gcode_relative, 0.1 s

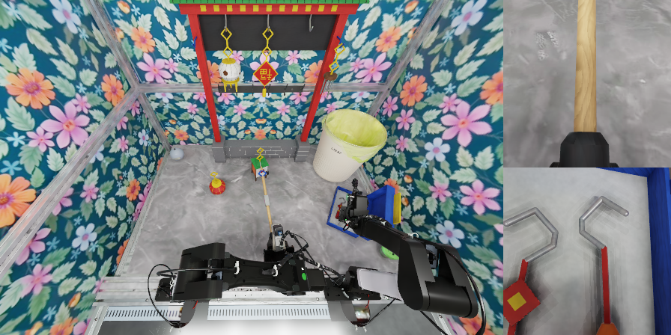R 282 -408 28, 47 -44 -76, -43 -87 24, 30. L 146 -24 112, 82 10 -57, 12 -99 0, 24. Camera -46 62 799, 62 0 -78, 0 -100 0

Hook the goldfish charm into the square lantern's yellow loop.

T1 G91 G1 X0.3 Y-0.3 Z0.3 A-0.2 B-0.3 C-0.1 S26.4
T2 G91 G1 X0.0 Y0.0 Z0.0 A0.0 B0.0 C0.0 S0.0
